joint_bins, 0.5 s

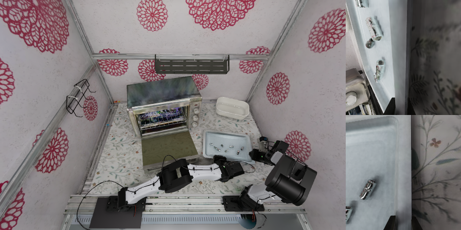R joints -41 85 35 -17 -25 -22, 265 -438 27, 55 8 -83, -16 -97 -21, 19. L joints -77 147 116 -36 -48 31, 247 -209 22, 80 -9 -60, -59 10 -80, 10. Camera -125 51 886, 64 1 -77, 0 -100 -1

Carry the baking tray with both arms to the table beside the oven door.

128 128 128 129 127 133 39 128 129 129 128 127 127 0
